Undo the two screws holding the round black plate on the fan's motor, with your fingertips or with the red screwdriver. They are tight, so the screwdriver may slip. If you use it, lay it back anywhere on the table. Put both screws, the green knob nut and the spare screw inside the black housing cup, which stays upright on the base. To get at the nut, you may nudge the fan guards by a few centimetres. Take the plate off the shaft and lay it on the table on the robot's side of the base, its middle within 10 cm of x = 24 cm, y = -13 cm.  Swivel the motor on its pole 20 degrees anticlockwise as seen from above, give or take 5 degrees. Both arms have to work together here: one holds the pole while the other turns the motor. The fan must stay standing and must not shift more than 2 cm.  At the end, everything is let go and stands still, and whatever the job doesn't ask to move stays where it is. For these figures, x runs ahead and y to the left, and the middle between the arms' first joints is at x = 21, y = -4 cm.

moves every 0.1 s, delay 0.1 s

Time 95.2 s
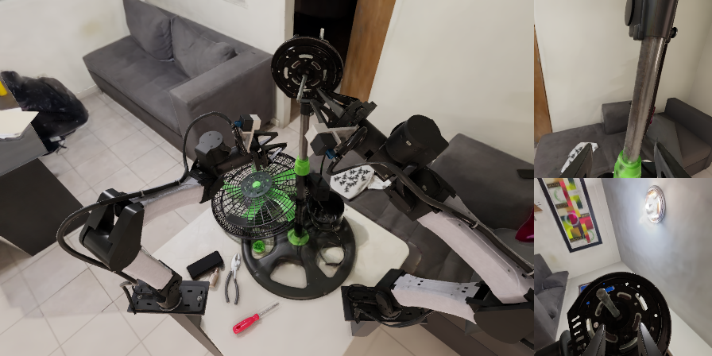C550 R522580370434464566544410494025 L506632398592487537536492407050

R501518517491515508500 L493467497506517495500
R501517518491516509500 L492465496506519496500
R499518517492514507500 L491467498506516496500
R496522520490514506495 L490466496506517498495
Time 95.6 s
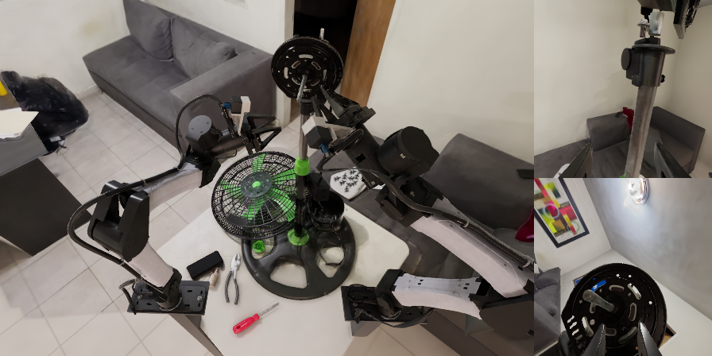C550 R524579372449457575559419494024 L503619400595478520519494402049

R493524520490515506495 L489465496505518499495
R492522517491514506500 L488466498506517499500
R492524517490514505500 L486466496505516500500
R493523517489514506500 L487467496503516502500
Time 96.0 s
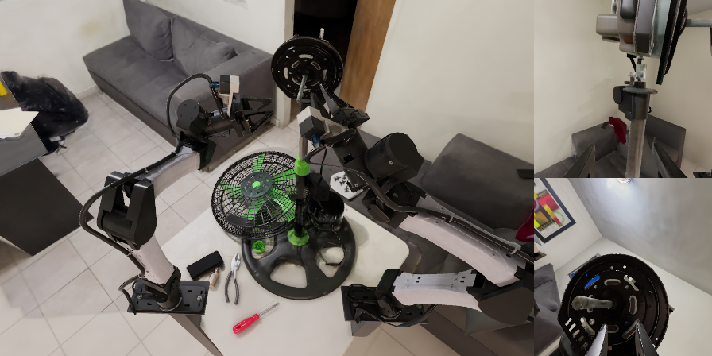C550 R523580375463455582570429492021 L499607401596474503503500400046

R492522516490513505500 L486468497503515502500
R492522515490514506500 L487466495503515503500
R492521513490514507500 L488467494501515505500
R492520511490513505500 L490471495499513506500
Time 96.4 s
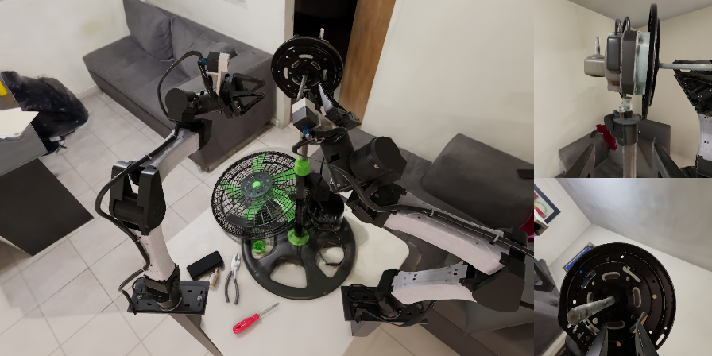C550 R523583378478457588579439489021 L495593400595474485487510401046

R491519511489514507500 L495471491499512508500
R493515509489514509500 L500473490498512509500
R494512507491512506500 L501481491499509507500
R495511506491512506500 L508492492496506506500
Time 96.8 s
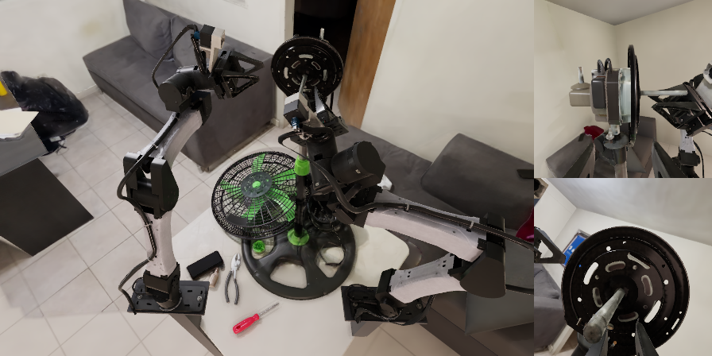C550 R521586380492461592584448486021 L494583397594480474476512404046

R494509504492511507500 L514498493497504505500
R491510503491510505500 L516496490502503503500
R490512503492508501500 L513494486508502500500
R491509505493507499500 L510492485511500498500
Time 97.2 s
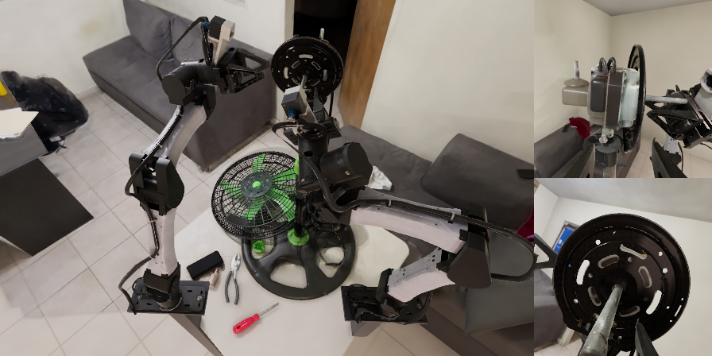C550 R522587381506466594590461480021 L500585398595484472471498404046

R492505506494505497500 L507489485511499496500
R491504506495504497500 L506487481513499495500
R491504506496503497500 L505486480514499495500
R490505507496503497500 L505487482513499495500
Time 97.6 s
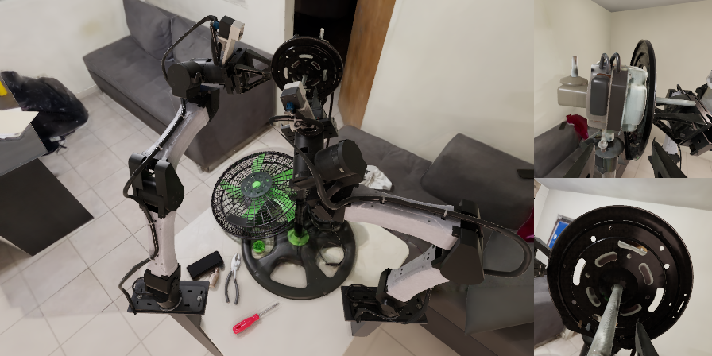C550 R522587382509469594591464479021 L503584397595486472471498404046

R490505508496503496500 L505488483512499494500
R490505507496503495500 L504489485511499494500
R491505506497503495500 L502489487509499495500
R491505504497502494500 L499488489508498495500
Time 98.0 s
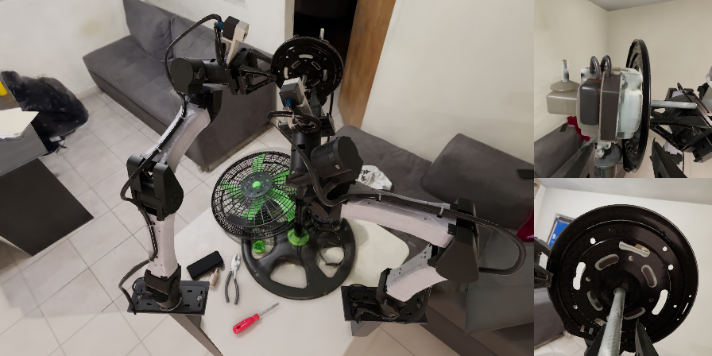C550 R521586383511470595591466478021 L505584396595486470470501405046

R491506503497502493500 L498488488508498495500
R492505503497502494500 L497487487508499495500
R492505503497502493500 L497487487508499495500
R493504502498502493500 L498489491506499496500
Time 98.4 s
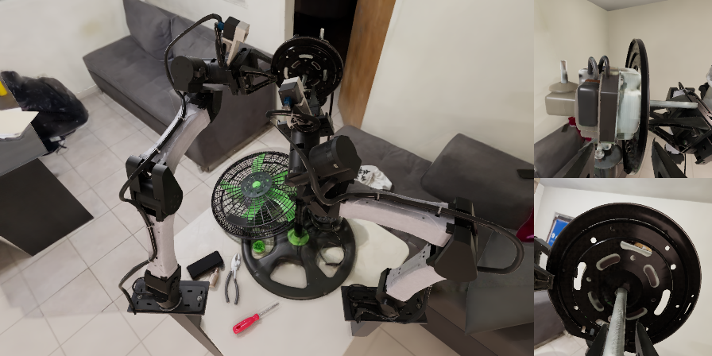C550 R520587384512471595591465478021 L505583395595486470471504404046

R495503501498501495500 L499492494504499496500
R498501500499501497500 L500496498502499498500
hold
L501502502
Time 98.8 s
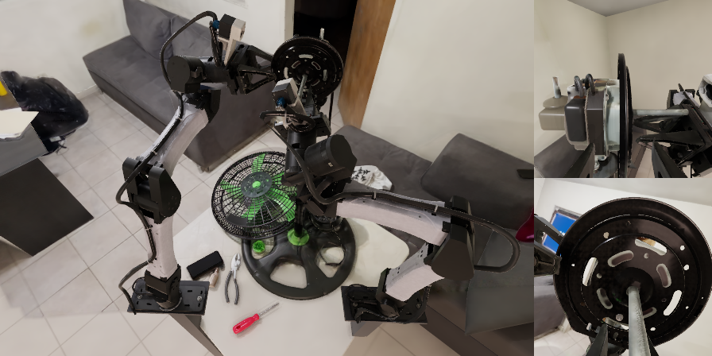C550 R519588385512472595589460477021 L504581393594484471472510405046

L500502501
hold
hold
hold
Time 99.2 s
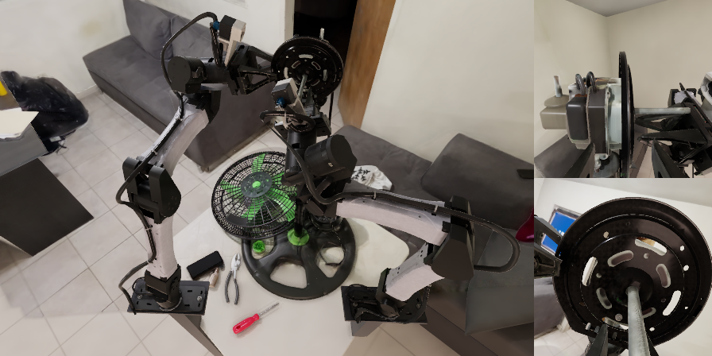C550 R520588385512472595589460477021 L504581393594484471472510404046

hold
R499499502501499500500 L500499500499501500495
R499499504 L499499499500502500495
R499498507502498499500 L500499499500503500492
R499497509503497499500 L501501502499503501492
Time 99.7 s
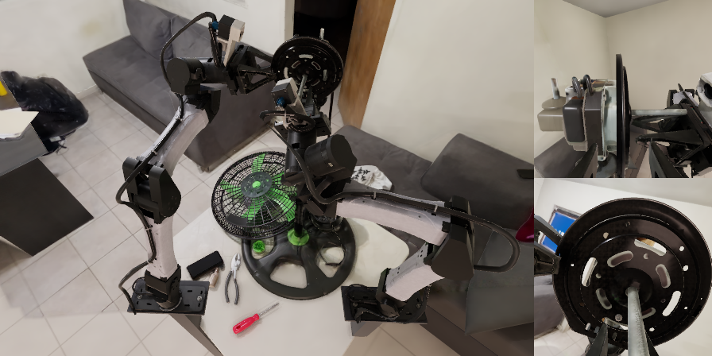C550 R519588385512472595588459477021 L503579391594483469471512405038

R499497508504497500500 L503507508497503502492
R498496507504497501500 L504511511496502503492
R497497506503496500500 L504512511496501503495
R497498505502497500500 L503509508498501502492
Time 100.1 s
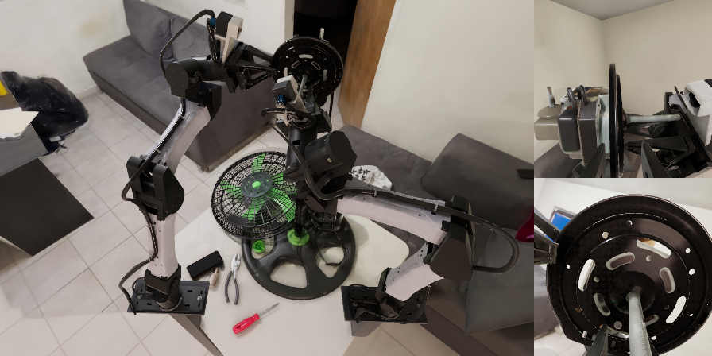C550 R520588387511470595588459477021 L504580392593483468469509405027

R498498503502497501500 L501505503501500501492
R498498503502497500500 L500503502501500501492
R498498503502498500500 L499501500502500500492
R498498503502498500500 L499500500502500500492
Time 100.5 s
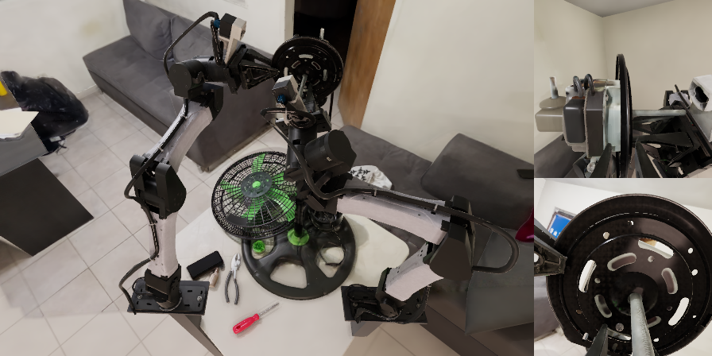C550 R520588387511470595589460477021 L504581392593484467468508406012

R498498503 L500500500501500500494
R499499503 L500500501500500500495
R500499502 L500500502500500499495
R501500502 L500500502499500499495
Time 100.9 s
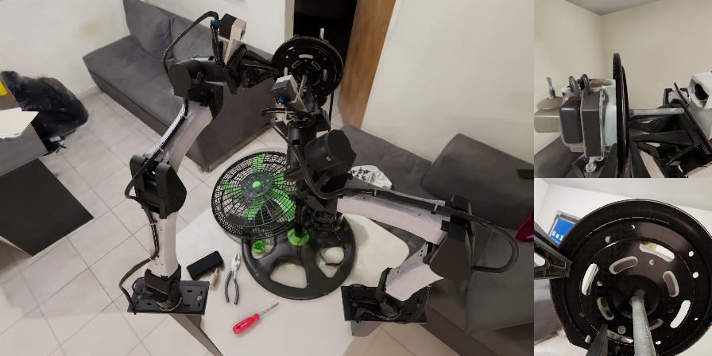C550 R519587388509469595589460478021 L504581392593485467468510406007

R501500502 L501500502499500499495
R502501502 L501500502499499499506
R502501502 L501500503
R502501502 L500500502
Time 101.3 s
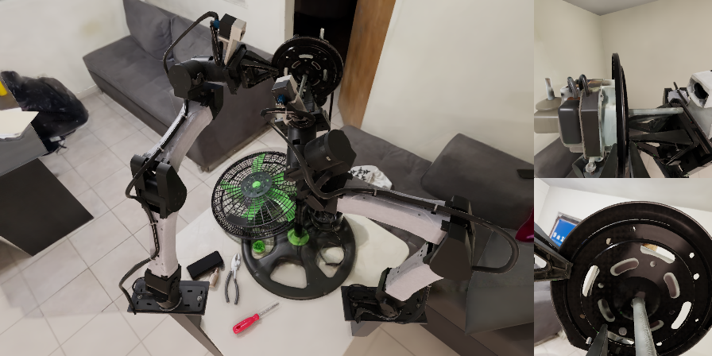C550 R519587388509468594589460479021 L504581392593485467468510406007

R502501502
R502501502
R502501502
R502501502
R502501502
